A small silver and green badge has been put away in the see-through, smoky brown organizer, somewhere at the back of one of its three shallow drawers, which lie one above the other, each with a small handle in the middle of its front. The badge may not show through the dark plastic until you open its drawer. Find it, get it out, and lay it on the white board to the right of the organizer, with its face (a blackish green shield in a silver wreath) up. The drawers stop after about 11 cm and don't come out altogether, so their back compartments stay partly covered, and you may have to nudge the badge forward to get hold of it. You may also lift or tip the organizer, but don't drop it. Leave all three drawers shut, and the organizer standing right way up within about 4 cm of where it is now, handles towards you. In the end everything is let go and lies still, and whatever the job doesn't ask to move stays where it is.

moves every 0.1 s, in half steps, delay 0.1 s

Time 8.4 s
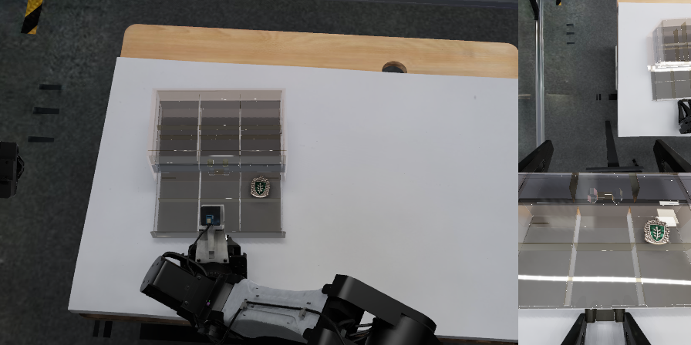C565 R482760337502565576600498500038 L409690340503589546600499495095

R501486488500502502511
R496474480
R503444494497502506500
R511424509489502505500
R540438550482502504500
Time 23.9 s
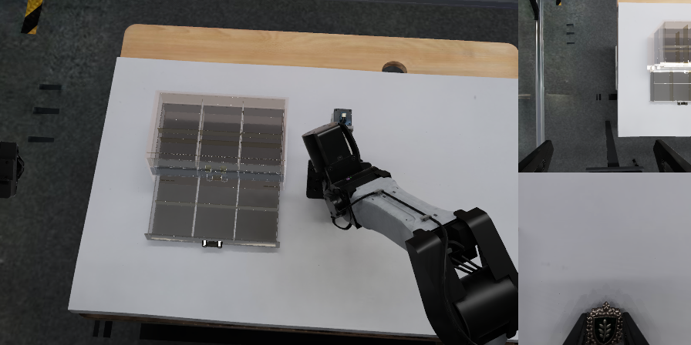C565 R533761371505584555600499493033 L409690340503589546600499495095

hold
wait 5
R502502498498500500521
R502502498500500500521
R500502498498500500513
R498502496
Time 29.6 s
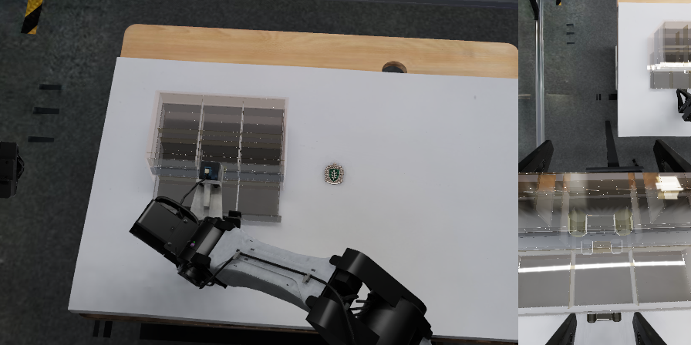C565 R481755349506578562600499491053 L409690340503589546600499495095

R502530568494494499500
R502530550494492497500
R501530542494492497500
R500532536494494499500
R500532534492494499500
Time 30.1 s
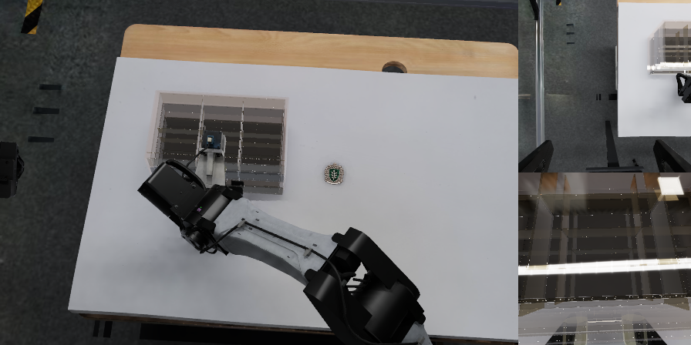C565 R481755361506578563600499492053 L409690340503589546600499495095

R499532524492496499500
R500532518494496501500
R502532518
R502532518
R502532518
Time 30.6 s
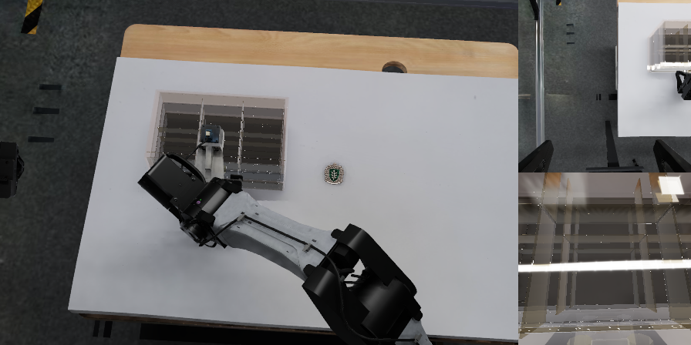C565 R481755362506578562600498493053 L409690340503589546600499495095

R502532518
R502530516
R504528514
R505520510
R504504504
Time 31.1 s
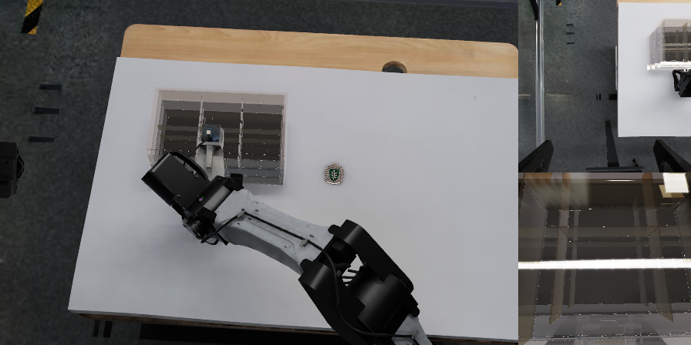C565 R481759364504580560600499494053 L409690340503589546600499495095

R502492500
R502490498
R502490498
R502490498
R502490498
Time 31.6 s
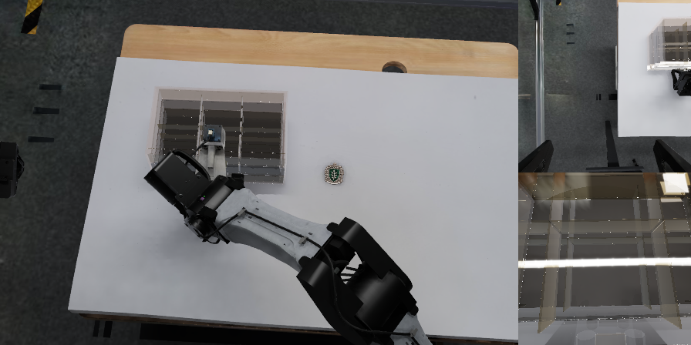C565 R481760365504580560600499495053 L409690340503589546600499495095

R502490498
R502490498
R502490498
R502490498
R501484476
R501478452502498498500
R506444425
R502408407
R506392409
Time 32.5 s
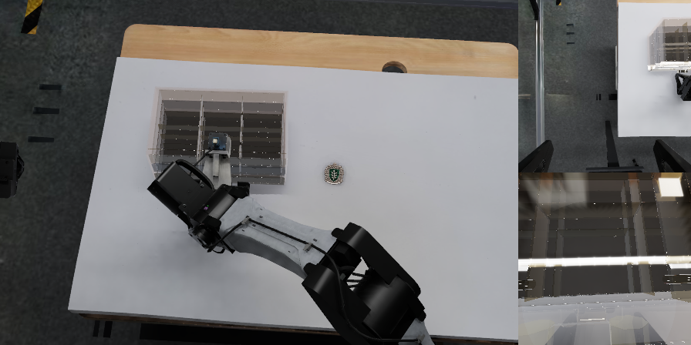C565 R484758359506580560600496494053 L409690340503589546600499495095

R511394420
R515428438
R520460445493500495500
R513490458491500493500
R509502469491498495500
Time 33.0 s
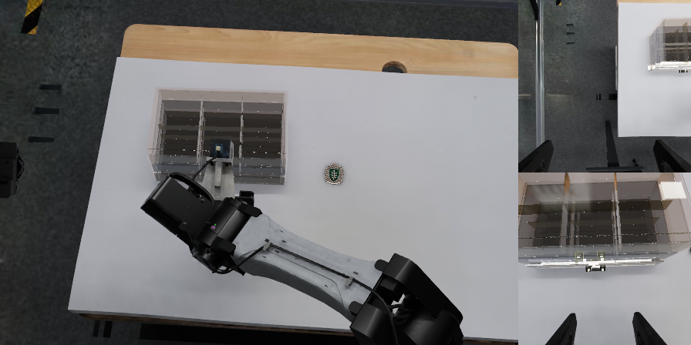C565 R485739349504578563600500494053 L409690340503589546600499495095

R501502476494498497500
R498500480494498499500
R496498480
R494496483
R492496485
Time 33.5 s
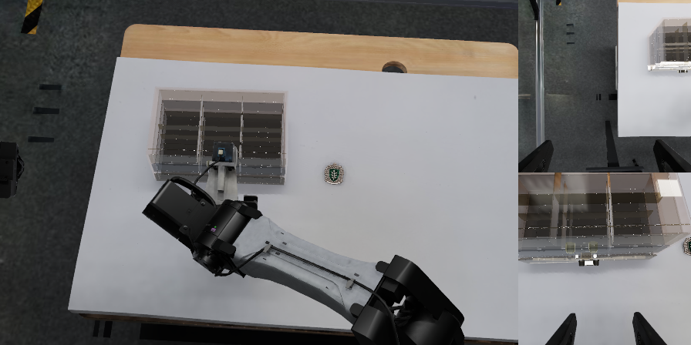C565 R487740347506579561600497493053 L409690340503589546600499495095

R493494489
R493494495
R494494499
R494498499
R494498501
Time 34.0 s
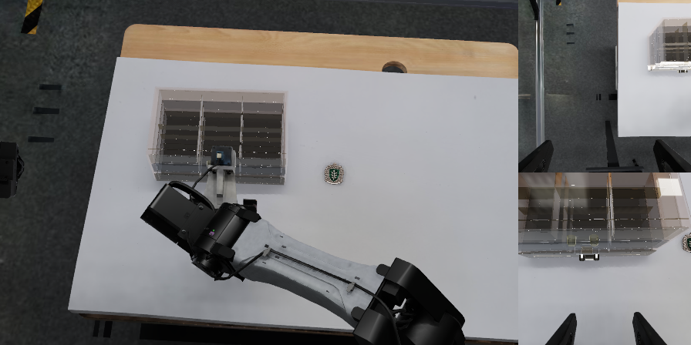C565 R487739345506579560600497494053 L409690340503589546600499495095

R494498503
R496498502
hold
hold
hold
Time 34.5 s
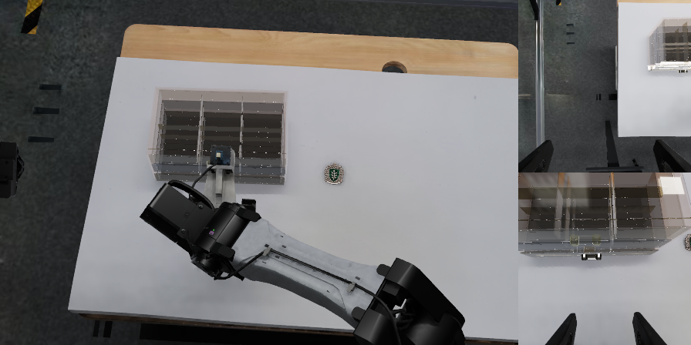C565 R486739345505580560600498494053 L409690340503589546600499495095

R496518515506498499500
R491536525512498499500
R485566546522498498500
R486596560527498493500
R490612570529500489500
R492610569529500489500
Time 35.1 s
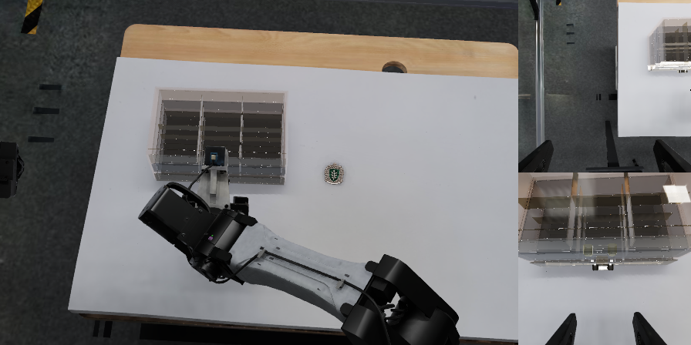C565 R482745350501574567600502497053 L409690340503589546600499495095

R500578570523502491500
R507552568517502494500
R513532559511502493500
R511526549507502493500
R508524539505502491500
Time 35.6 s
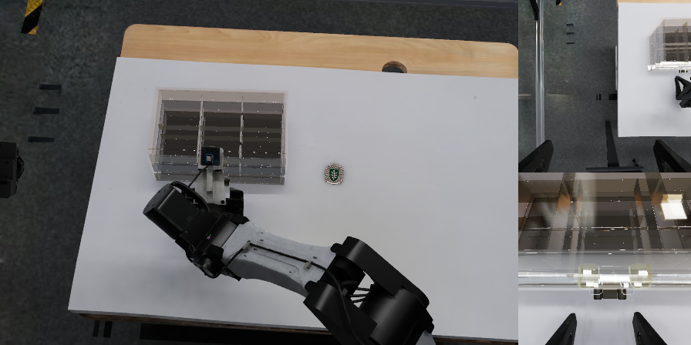C565 R481755359501568573600501497053 L409690340503589546600499495095

R510528533503502492500
R513532523501502492500
R516534516501502490500
R515534512501502490500
R513534511499502492500
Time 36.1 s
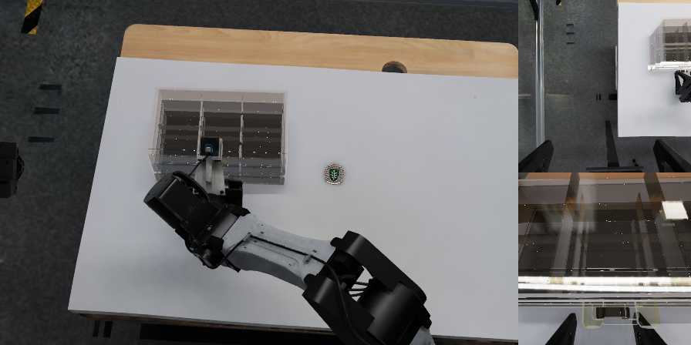C565 R480754363501566575600502497053 L409690340503589546600499495095

R513534511499502492500
R513534511499502492500
R513530509499502492500
R511516507501502494500
R504502504
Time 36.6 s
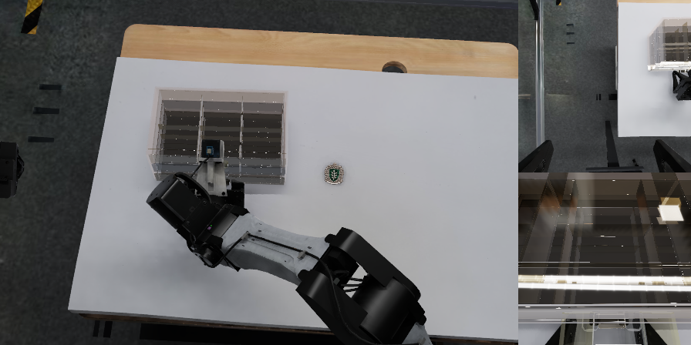C565 R481759364503567574600499497053 L409690340503589546600499495095

R502496504
R502496502
hold
hold
hold
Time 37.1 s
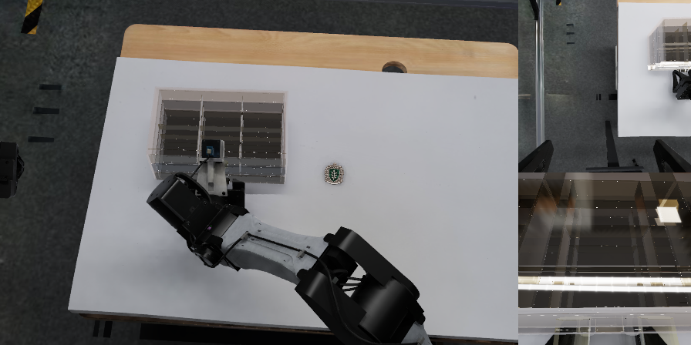C565 R482759364504566575600498497053 L409690340503589546600499495095

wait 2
R500488484
R503476470
R510450441494500501500
R517422418486500502500
R516394404482500504500
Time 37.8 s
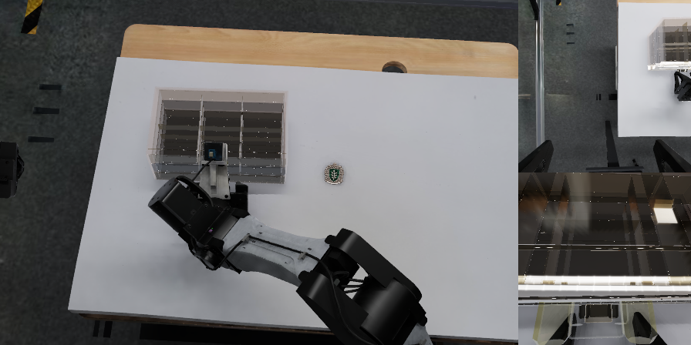C565 R484758361506567574600496496053 L409690340503589546600499495095

R518388403481500506500
R523420417480500504500
R522452429478500500500
R514480448482500500500
R506490461484498502500
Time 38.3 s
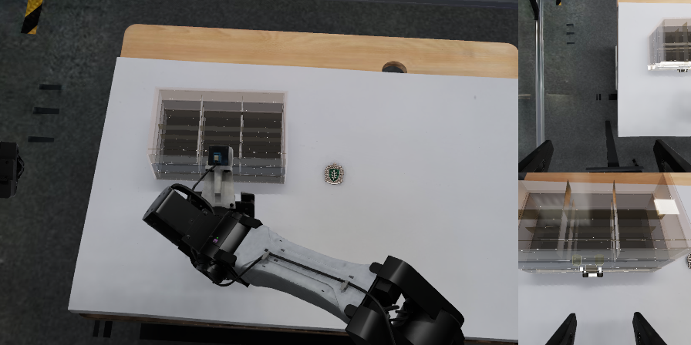C565 R486741350506571570600497495053 L409690340503589546600499495095

R499488470489498505500
R493484475493498507500
R492482479493498507500
R492480479495496507500
R492480483495496507500
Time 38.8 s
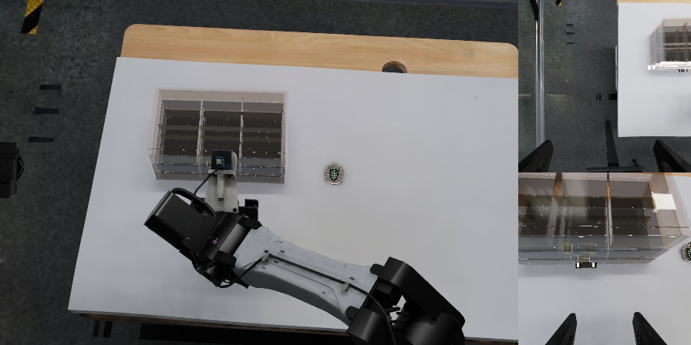C565 R488742347507574567600495495053 L409690340503589546600499495095

R493484489497498506500
R497494494
hold
R500506500
R500504500
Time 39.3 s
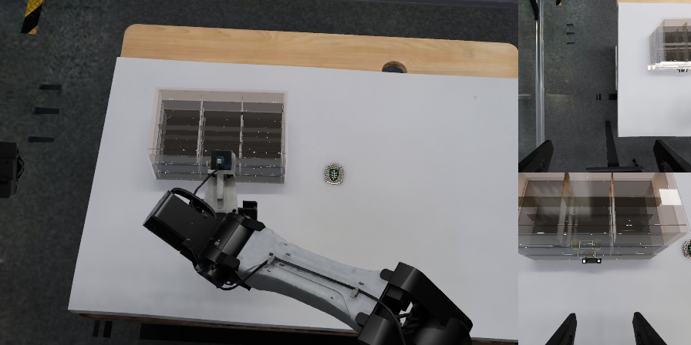C565 R487739345504575566600498496053 L409690340503589546600499495095

hold
hold
hold
hold
hold
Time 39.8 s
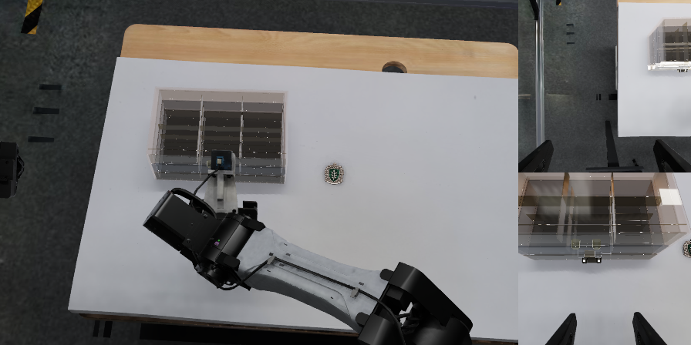C565 R487739345504575566600498496053 L409690340503589546600499495095

hold
hold
hold
hold
hold
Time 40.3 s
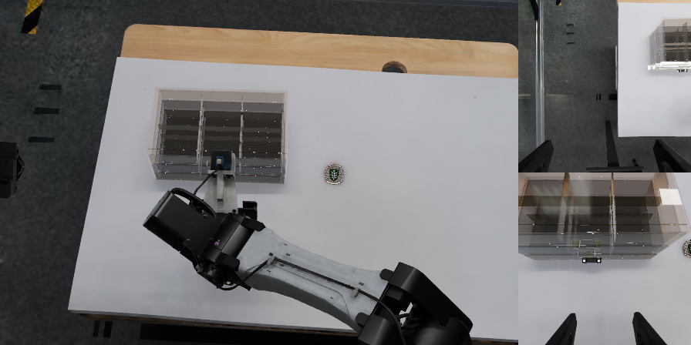C565 R487739345504575566600498496053 L409690340503589546600499495095

hold
hold
hold
hold
hold
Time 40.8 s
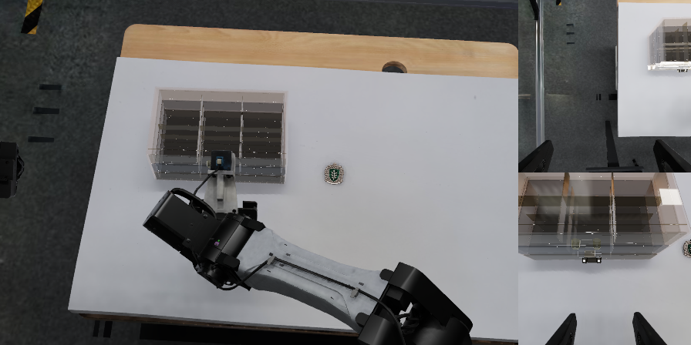C565 R487739345504575566600498496053 L409690340503589546600499495095

done
